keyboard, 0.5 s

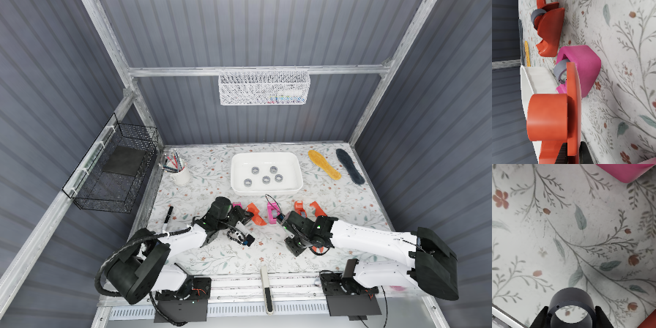R 169 823 260, -19 97 15, 79 6 62, 35. L 7 793 366, 75 53 40, -45 85 -27, 9. Camera 886, -1 77 63, 100 1 0

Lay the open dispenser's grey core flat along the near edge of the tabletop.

R> d5 f22 s5 i1 l1 x35 L> a1 w2 x9
